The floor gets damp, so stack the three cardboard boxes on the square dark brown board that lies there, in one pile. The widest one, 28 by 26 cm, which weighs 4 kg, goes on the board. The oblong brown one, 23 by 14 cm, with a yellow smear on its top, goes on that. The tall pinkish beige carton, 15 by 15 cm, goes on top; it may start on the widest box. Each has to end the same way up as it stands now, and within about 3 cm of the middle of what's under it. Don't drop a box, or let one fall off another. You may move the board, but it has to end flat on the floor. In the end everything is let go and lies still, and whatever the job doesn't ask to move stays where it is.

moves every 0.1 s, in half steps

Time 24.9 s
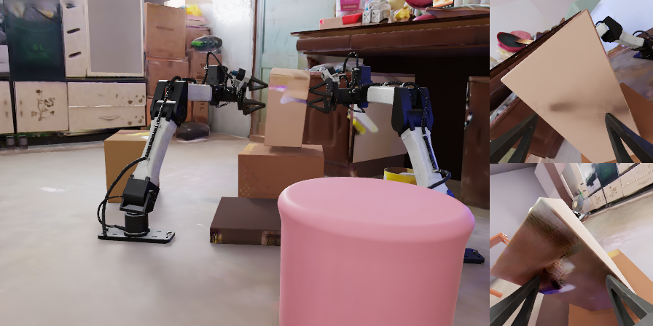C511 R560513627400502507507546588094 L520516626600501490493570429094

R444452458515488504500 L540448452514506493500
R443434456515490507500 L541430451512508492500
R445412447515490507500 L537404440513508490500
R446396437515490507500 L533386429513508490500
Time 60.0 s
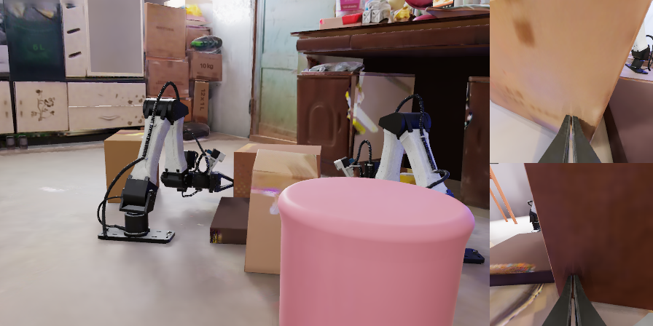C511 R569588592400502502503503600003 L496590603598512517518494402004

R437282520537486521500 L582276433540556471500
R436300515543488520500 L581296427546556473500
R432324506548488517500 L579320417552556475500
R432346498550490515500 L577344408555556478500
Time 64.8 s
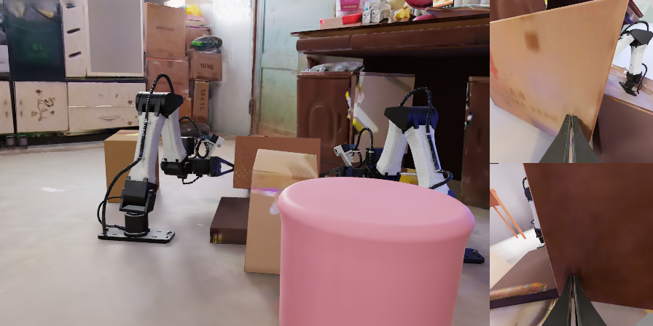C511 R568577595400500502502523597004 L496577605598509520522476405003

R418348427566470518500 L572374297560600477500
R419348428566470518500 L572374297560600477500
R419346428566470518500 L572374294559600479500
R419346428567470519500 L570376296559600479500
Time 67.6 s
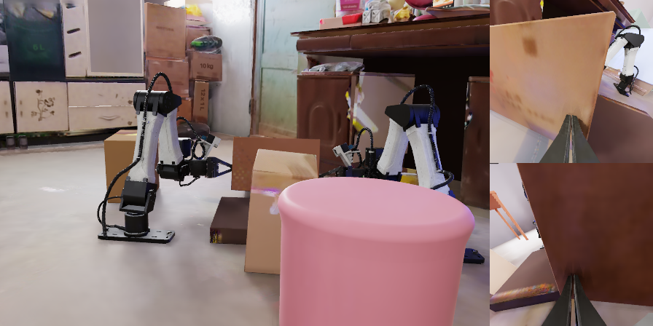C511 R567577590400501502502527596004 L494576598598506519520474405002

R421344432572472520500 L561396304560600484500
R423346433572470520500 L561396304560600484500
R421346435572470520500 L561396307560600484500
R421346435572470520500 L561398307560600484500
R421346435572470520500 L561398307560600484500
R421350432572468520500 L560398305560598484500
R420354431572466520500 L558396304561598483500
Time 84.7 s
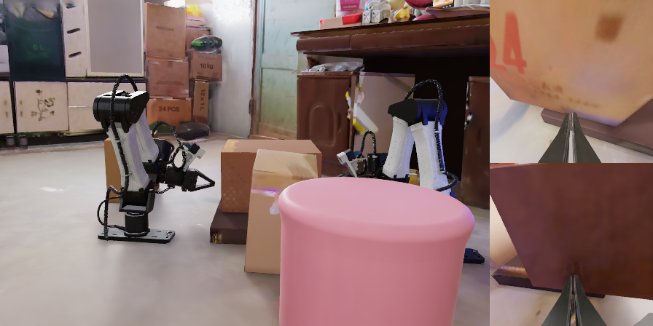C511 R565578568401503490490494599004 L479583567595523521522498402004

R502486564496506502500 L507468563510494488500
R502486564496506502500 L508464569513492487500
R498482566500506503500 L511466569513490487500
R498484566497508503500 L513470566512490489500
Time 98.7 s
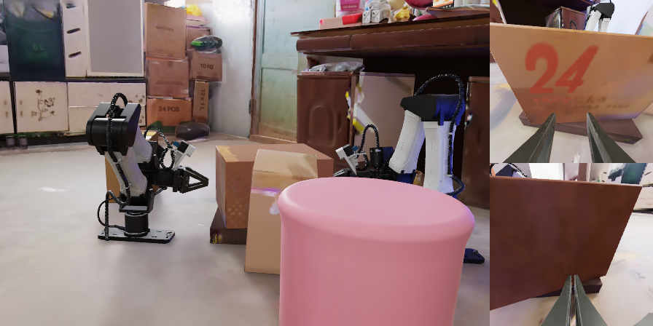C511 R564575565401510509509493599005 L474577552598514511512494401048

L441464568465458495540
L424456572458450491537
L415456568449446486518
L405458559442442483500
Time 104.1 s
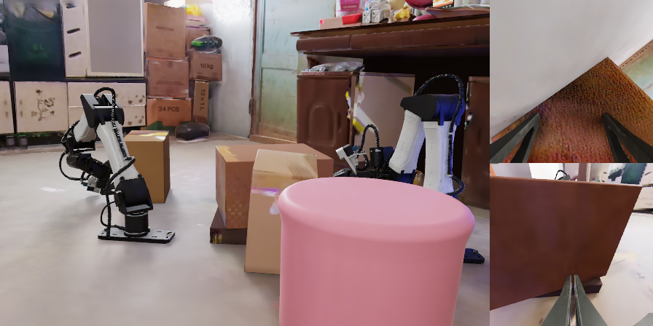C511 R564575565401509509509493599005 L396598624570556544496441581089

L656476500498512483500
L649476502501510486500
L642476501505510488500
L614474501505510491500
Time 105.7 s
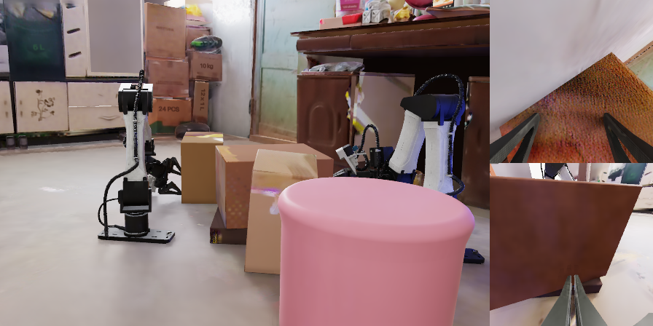C511 R564575565401509509509493599005 L447597626572557541500442581089

L624474486510518490500
L620470487513516490500
L630470488512516492500
L618468486513516490500
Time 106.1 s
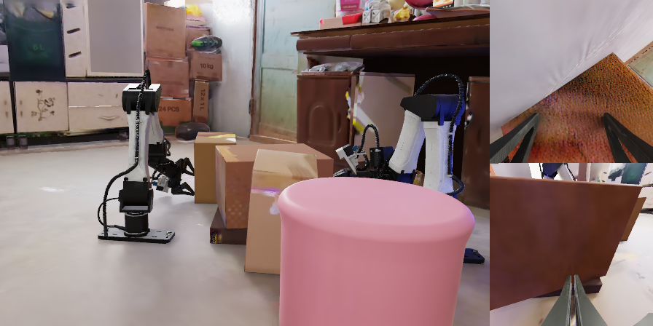C511 R564575565401509509509493599005 L457597627571558540500443582090

L621466486513518490500
L642462488518518491500
L656460487519520490500
L635462485519522487500
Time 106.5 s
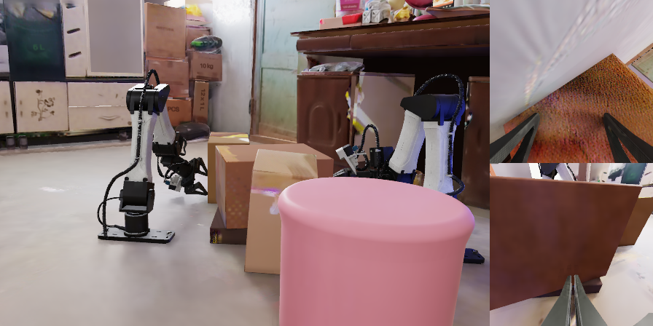C511 R564575565401509509509493599005 L471597627570559540502442582090

L626462485517520486500
L623462490517518486500
L626462495520516485500
L620460496520516485500
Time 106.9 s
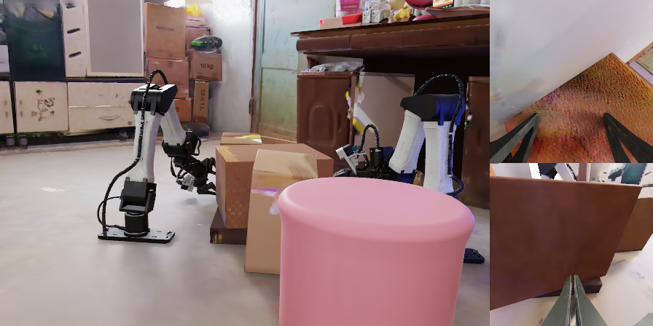C511 R564575565401509509509493599005 L481597626570559540503442581090

L623458496518518484500
L615456496518518484500
L609456497520520483500
L602454496520520483500
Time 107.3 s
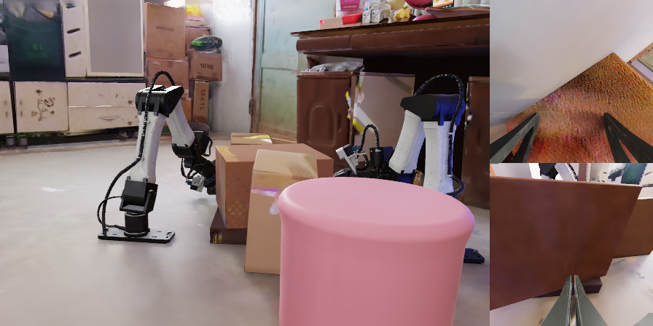C511 R564575565401509509509493599005 L489597626569560540503442582090

L590454494520520483500
L593450491521522481500
L596446497522520482500
L595446495524520481500
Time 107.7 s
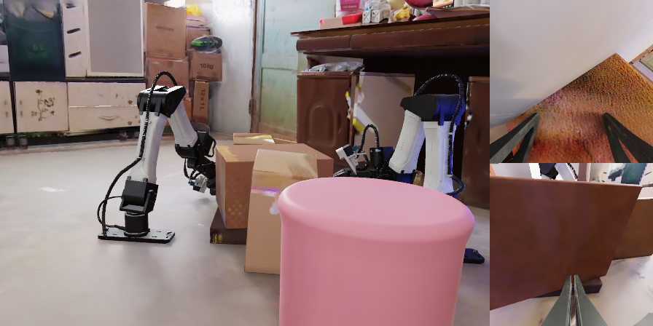C511 R564575565401509509509493599005 L491598626569561540502443582090

L593444497524522481500
L589444496524522481500
L583444496524522481500
L576444496524520481500
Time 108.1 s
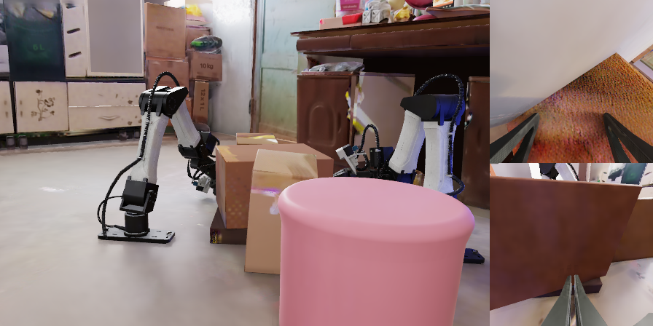C511 R564575565401509509509493599005 L494598626568561540502443582090

L575444497522522479500
L573444496522522479500
L573444496522522479500
L500500500500500500500
hold
L501498498
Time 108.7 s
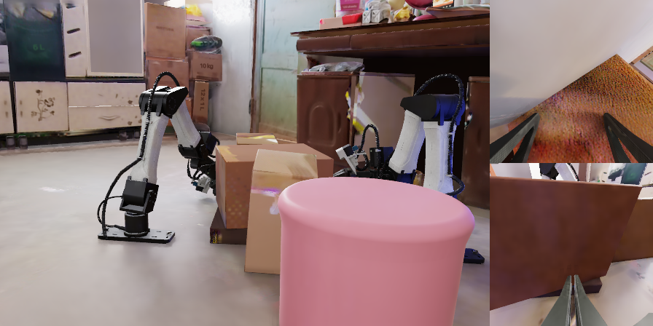C511 R564575565401509509509493599005 L493598626568562540502444583090

L506496499
L506492499
L507492501
L509490502505502497500
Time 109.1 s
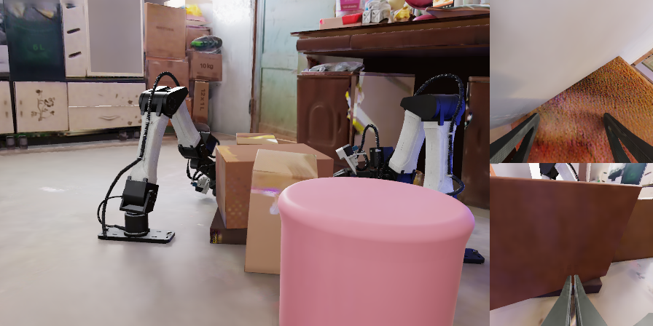C511 R564575565401509509509493599005 L493599626567563539503445583090

L509488502505502497500
L507488504505502497500
L507488504505502497500
L507488504505502497500
L507488504505502497500
L507488504505502497500
L507488504505502497500
L507488504505502497500
L507488504505502497500
L507490504505502497500
L507490504505502497500
L506490505505502497500
L506490505505502497500
L505490504
L505490504
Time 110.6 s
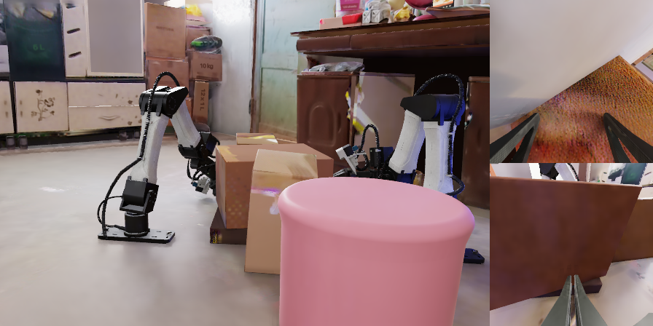C511 R564575565401509509509493599005 L493599626568562539503445583090

L505492504
L505492504
L504492501
L504494501
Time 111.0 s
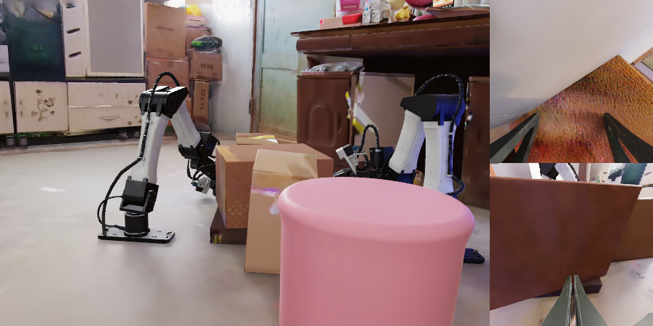C511 R564575565401509509509493599005 L494599626568562540503444583090

L504494501
L504494501
L504494501
R504498529489498504540 L492480504517510504500
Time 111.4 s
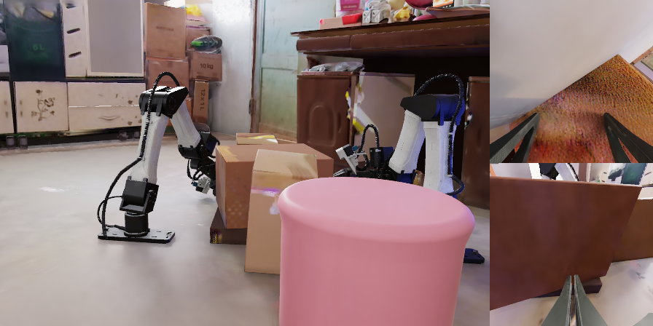C511 R564575565401509510509493599014 L494599626568562540503444583090

R508496556476494506540 L478466505535520508500
R510500579462490508540 L462448508557532516500
R515514580450486508540 L450430508574542520500
R509522567442482507540 L444420508585544523500
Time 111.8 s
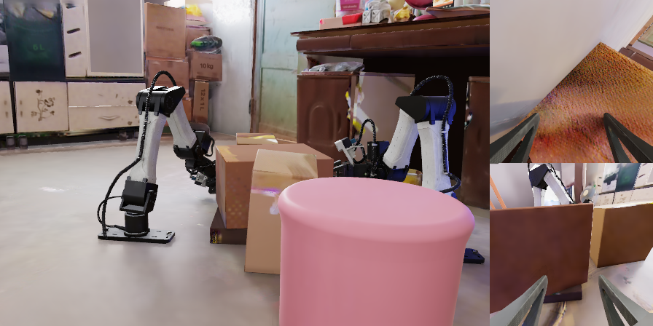C511 R565571581400505508508501600080 L492593626573554543517425564090

R506524562441480506521 L437428510590544526500
R499524561439480504506 L434452510591538528500
R496524561439482504500 L431476508588534532500
R490526562438484503500 L441486506585532532500
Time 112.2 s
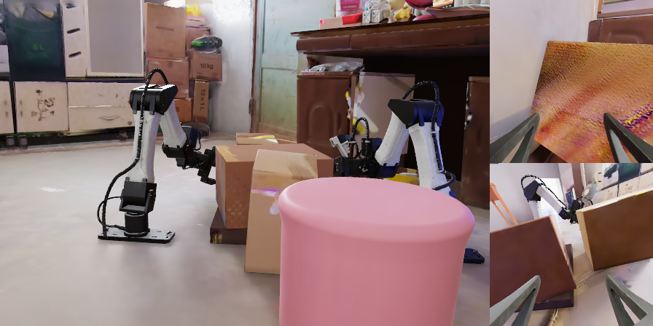C511 R564569594400501501501519598093 L487582626580537547534407516090

R489530561438486500500 L450486508588532532500
R480530562439488499500 L458490510588532532500
R475530562439490499500 L464502509587530530500
R467534561437492497500 L471518510581528531500
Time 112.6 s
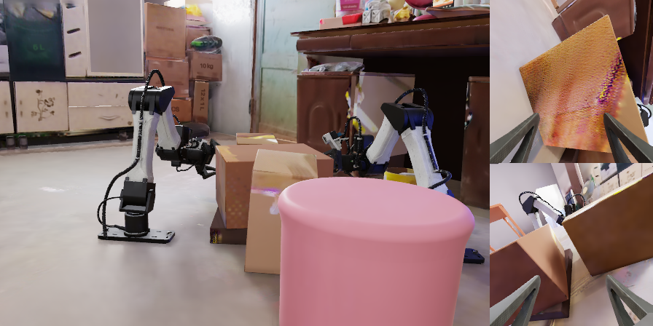C511 R561568608400499497497537593093 L485574625587522544540417462090

R460540558437494497500 L474522512579526529500
R455540554439494496500 L482514516584524528500
R448540553440496497500 L485504521586524525500
R450542554440498497500 L491500526589522524500
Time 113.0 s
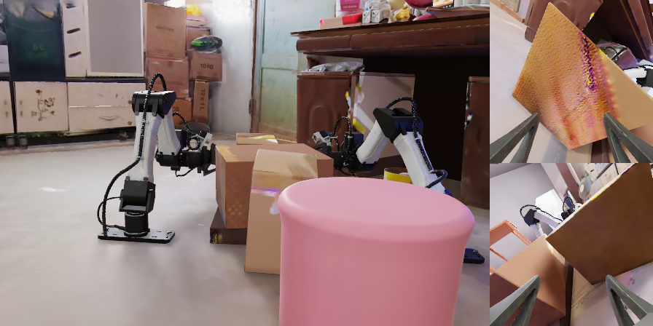C511 R554567618400497494494554584093 L487574623593512534535448422090

R453544557441500496500 L495502527587520523500
R454548558443502497500 L498508527586518522500
R456548560444502495500 L501514527584516521500
R456550557446504497500 L505516528583516519500
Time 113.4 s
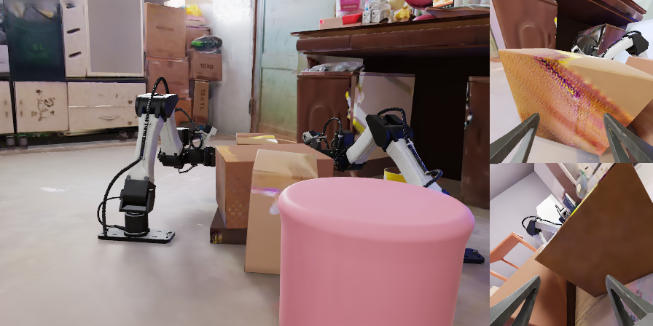C511 R547567627400495493492567574093 L489570624597504522522498403090

R457552555447504495500 L508518528581514518500
R459552552449504496500 L514520527581512515500
R459554552450506498500 L519524524579512514500
R472558537459506497500 L508532525549504510500
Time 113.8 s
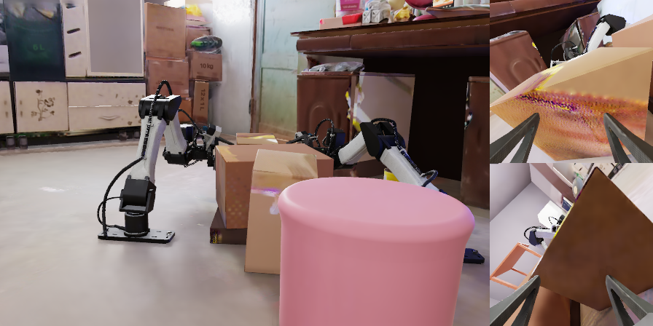C511 R540566634400494494492577564093 L494568625600500510509548412090

R484560523465504495500 L497536526519494508500
R494560513473504495500 L487540528494488508500
R497554513480504496500 L486542530484486507500
R495554512483504496500 L486542533476484506500
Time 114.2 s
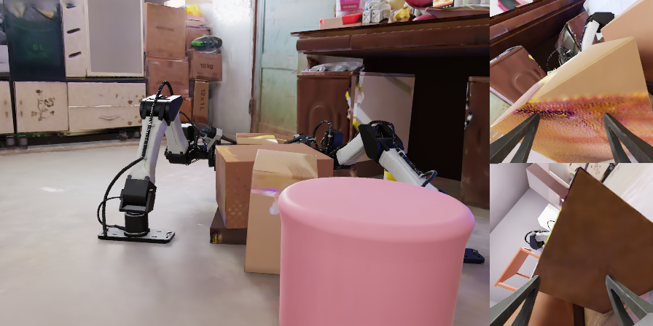C511 R539568635400494495492581558093 L494568624600499506505561421090

R497554510485504496500 L485540534472484505500
R498550509485502496500 L486540533469484506500
R498534506490502497500 L488536527472486505500
R499514502 L489530522475488505500
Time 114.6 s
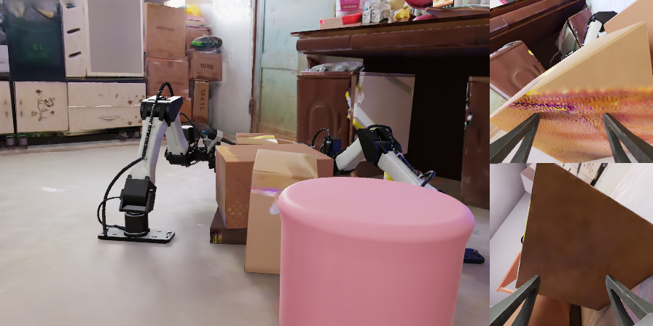C511 R539575636400496497495585552093 L494571626600501509507557418090

L492522516479490503500
R500490497 L494518511485494503500
R500490497 L496512505489498501500
R500492497 L498508499492500501500
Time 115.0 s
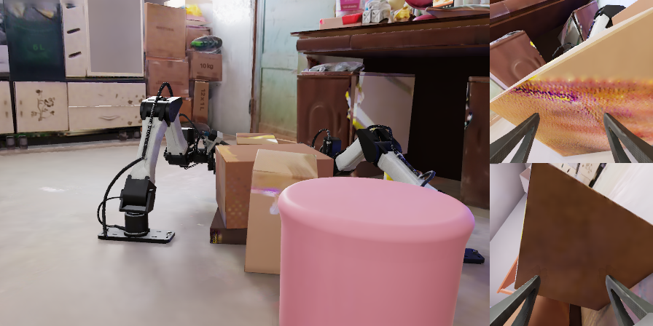C511 R539576636400496498495586551093 L493573628599503513510552415090

R500490497
R500492497 L500498497
R500492497 L500496497
R500492497 L500496497
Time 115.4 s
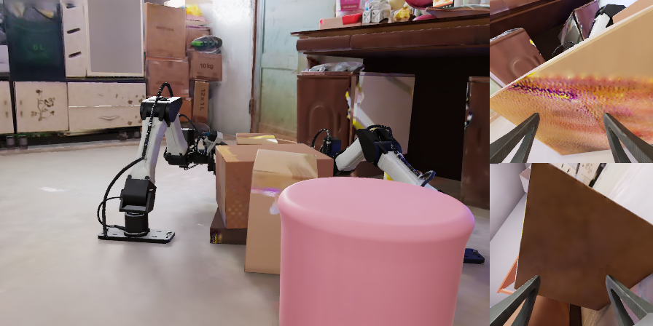C511 R539576636400496498495586551093 L493573628599503513510550414090

R500492497 L500496497
R500492497 L500496497
R501492498 L500496497
R501492498 L500496497
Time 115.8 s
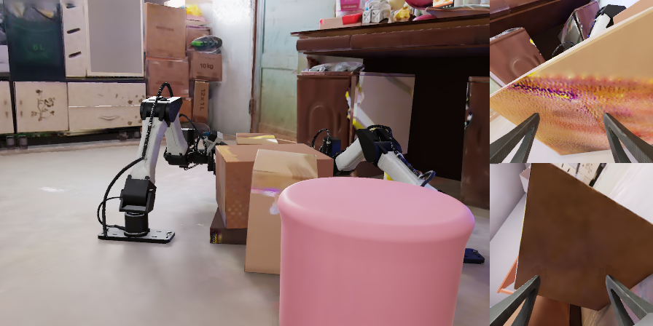C511 R539576636400496498495586551093 L493573628599503513510550414090

R501494498 L500496497
R501494498 L500496497
R501494498 L500496497
R501494498 L500496497
R488494498 L511496499
R477494496 L523496498
R471494494 L528496497
R468494494502498501500 L529496496
R470494493 L534496494
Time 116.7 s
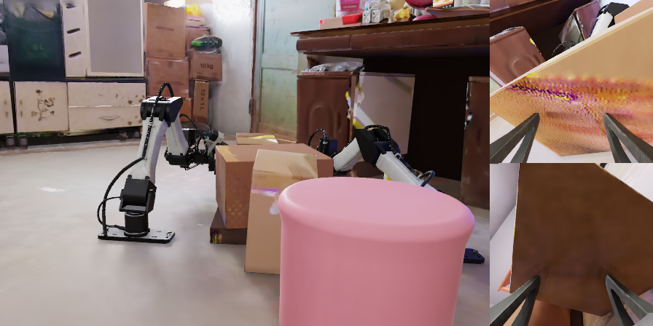C511 R535575634400496495494585552093 L494574628599504514510549414090

R472494493502498501500 L535494490504504498500
R447494467502490501500 L556490476507510498500
R416490438503480503500 L577484463510516498500
R412452430515480507500 L582458461522518495500
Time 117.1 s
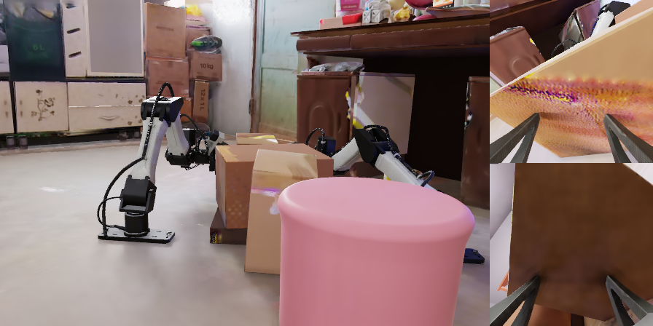C511 R533575633400495495494585552094 L495573628599504513510549413090

R411414426528480513500 L583432460533520491500
R413382423531480516500 L578402459536520491500
R414352419534480518500 L578372456539520488500
R415322414533482520500 L577344454539520488500
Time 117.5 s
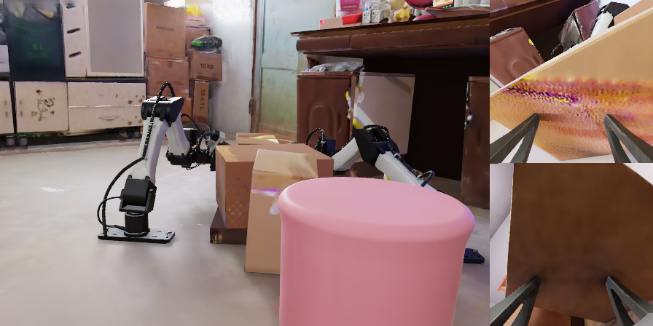C511 R533575633400496495494585552094 L495573627599503513509549413090

R418292411533482520500 L574314452538520485500
R420262402533482520500 L571282442540518483500
R422244394536484519500 L570262434541518485500
R426230382535484521500 L567248423538516482500
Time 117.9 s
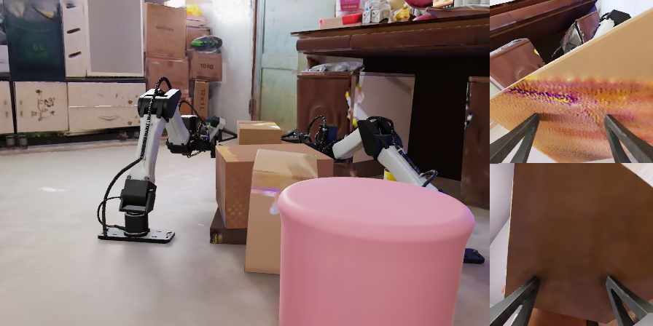C511 R534559632400495496494585552094 L496557626599501511510551414090

R427228375532486521500 L565246416534516484500
R429230366529488521500 L561250410528514482500
R431234360523490522500 L557258409524514484500
R435236356523488522500 L555264408520512483500
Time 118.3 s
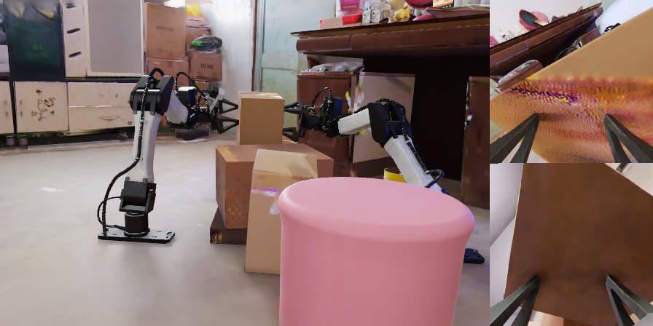C511 R535532628400491500493583555094 L496530621599496509510554417090

R437236354522488523500 L552268408517510483500
R440256357522486521500 L551288410514508483500
R441276355523484519500 L550308412513506485500
R445324350518482515500 L550352409509504486500
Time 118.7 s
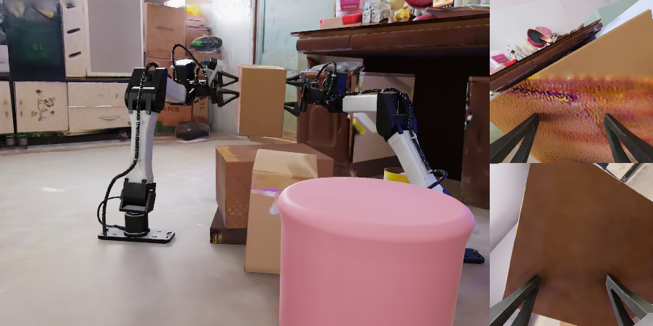C511 R535509622401488503492582556094 L496507615599492507510556418090

R448362350515482513500 L549390406505502488500
R454394332515480510500 L547426391502500488500
R462412320518478510500 L544448378503498487500
R470428298521474509500 L539462353506496487500
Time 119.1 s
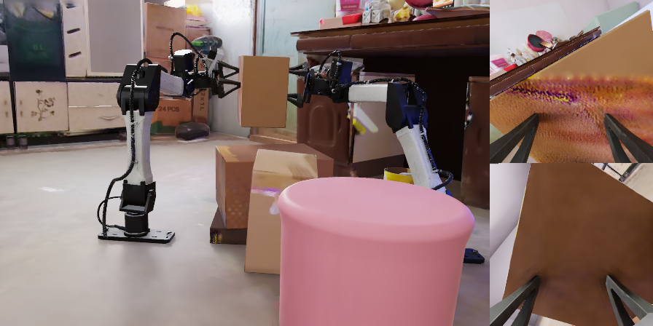C511 R536503610401490503493585552094 L498501602599491508511552415090

R476430285526472509500 L535462339509494486500
R482430277529470509500 L531462328513494485500
R486428278532468511500 L525458329517492483500
R489432291532470511500 L522464342515492482500
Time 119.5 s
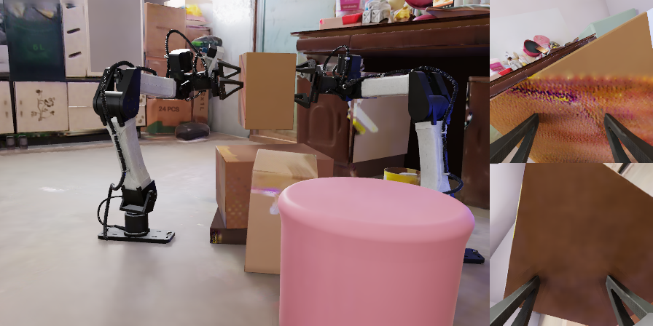C511 R537502585400493495492586551094 L500500577599488509514550415090

R492442309529472511500 L521476359511492483500
R493452336527478512500 L521488387507492485500
R492458359524482512500 L520500413502490488500
R492464384521488512500 L520510438501486493500
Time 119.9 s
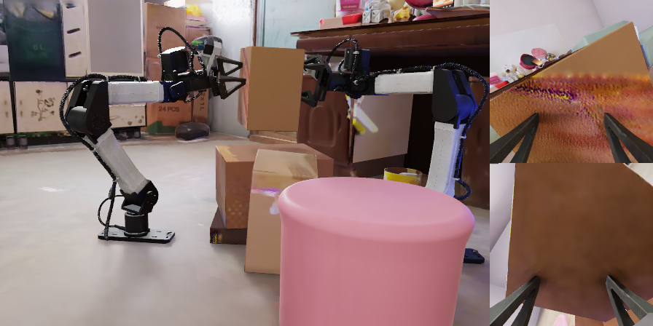C511 R538500563401495485488584552094 L501498553598481505514552416090

R492468403523492514500 L518514453501484493500
R493476424521496515500 L515522473502482494500
R491482438523496516500 L511530486502482494500
R489474457524496518500 L509522505501482496500
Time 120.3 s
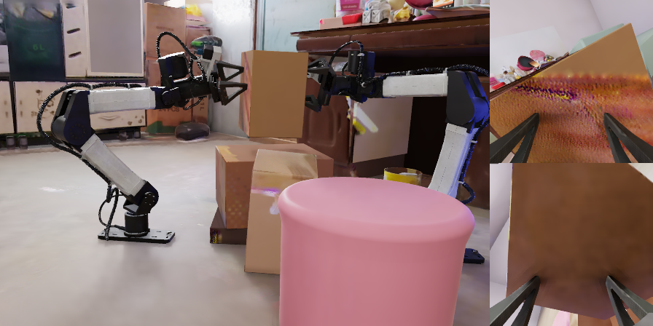C511 R539504554401497484489585551094 L502502544598480505515551415090

R487462469525496520500 L508508515504482495500
R486448473526496522500 L507492519505484494500
R487444471526496522500 L507486516506486492500
R487442469526494522500 L506484515506488492500
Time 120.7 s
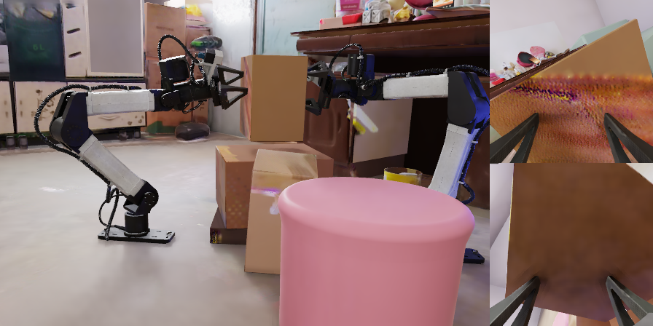C511 R539506554401497486490586551094 L502504545598482508516550415090

R488442467528492523500 L505482512508488491500
R487442466528492523500 L505482512508488491500
R487442466526492522500 L505482512508488491500
R487444466526492522500 L505482512508488491500
R487444466526492522500 L507482514508488491500
R490454465528492523500 L508492512508488491500
R492464465529490521500 L511500512508488491500
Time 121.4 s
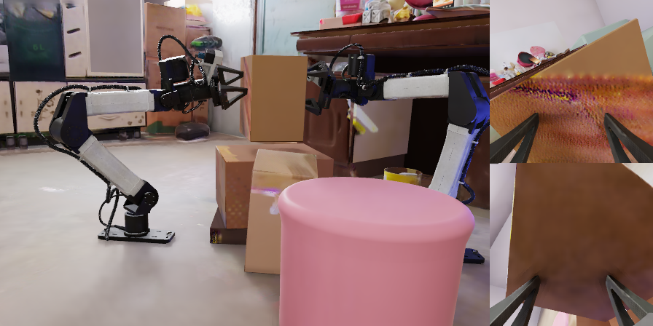C511 R540506554401497486491586551094 L502505545598482508516550415090

R491470464529490521500 L510508510509488489500
R491468464529488521500 L506504508510488488500
R489466463531486523500 L503498505511488486500
R488464461532484524500 L502490504513490485500
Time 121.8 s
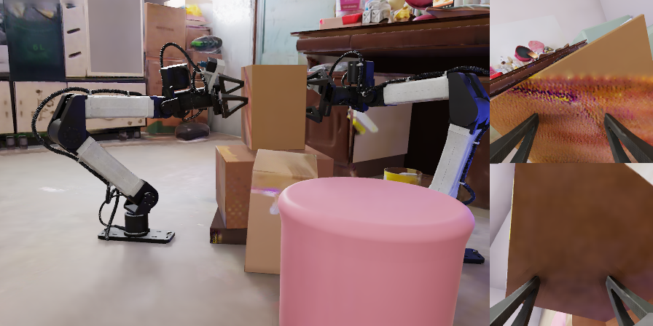C511 R540512554401499486492586550094 L503511545598484510516549414090

R486470467529486521500 L505498504512492489500
R483484473521486515500 L508512506505492497500
R477506484511488506500 L517540511495494509500
R471528494498490496500 L523568516485496521500
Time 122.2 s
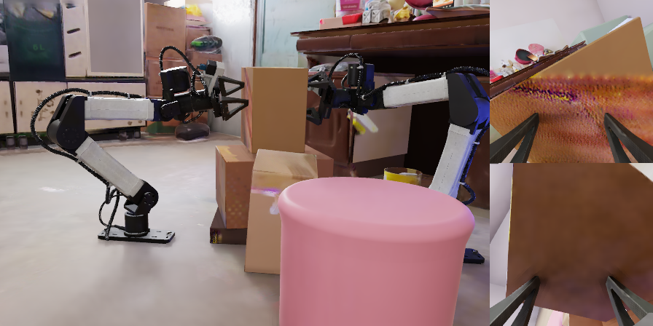C511 R540513554401498484490585552094 L503512544598483509517551416090

R471526494497490497500 L522566518485496521500
R471524494497490497500 L522566518485496521500
R471524494497490497500 L522564518485496521500
R471522494497490497500 L522564518486496520500
R471522494497492497500 L520562517486496520500
R471522494497492497500 L520562517486496520500
R471522494497490497500 L522562518486496520500
R471522494497490497500 L522562518486496520500
R483514504498496499500 L509534508494496511500
R494506516502500501500 L498504499500498500500
R516506518 L477504496501496498500
R536504522502502501500 L457504493
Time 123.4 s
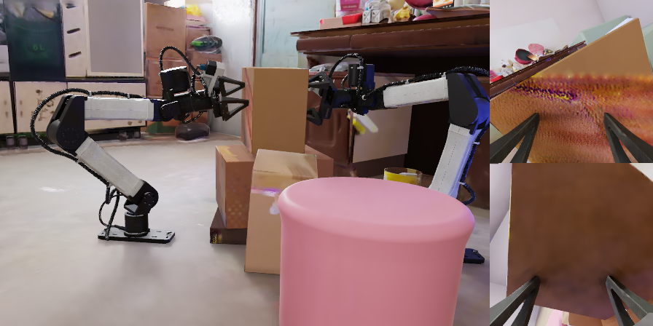C511 R541513554401499484491585552094 L502512544598483510517551416090

R553504521 L439510489500494500500
R567502516502502501500 L428504480500496497500
R549498504 L453508479
R525500495 L480516483497506503500
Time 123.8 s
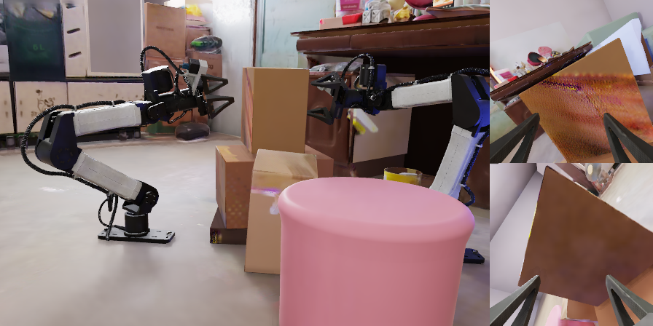C511 R550512557401498488492584553094 L492510543596478515524552418090

R505506494498492499500 L502520488495508506500
R501510498497494497500 L505520494495506506500
R502510501 L504518495496504505500
R500510503 L504516495
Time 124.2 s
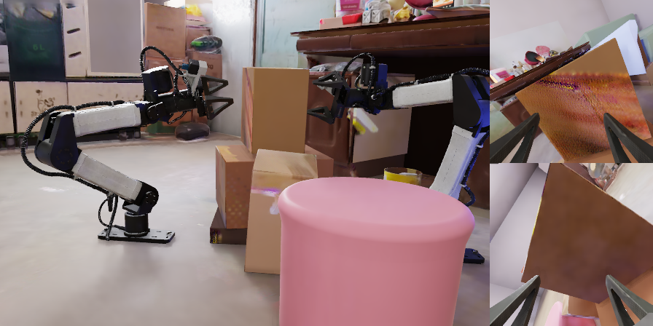C511 R550512556401498486490584553094 L492511542597480514522552417090

R501510506 L503512497
R499510507 L501506496
R498510506
R498510506
